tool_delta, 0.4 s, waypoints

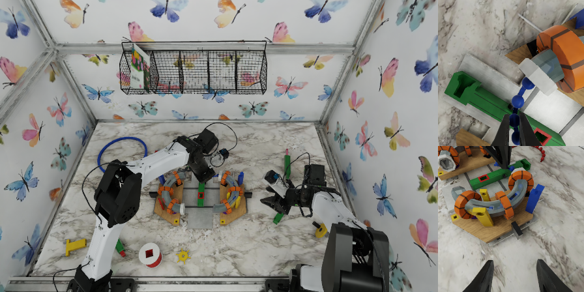R 171 776 405, -67 63 39, 50 0 86, 51. L -47 814 505, 21 96 17, 53 4 -85, 12. Camera 883, 0 78 63, 100 0 0

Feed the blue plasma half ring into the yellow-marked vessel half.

R500500500500500500501 L498502498499499500498
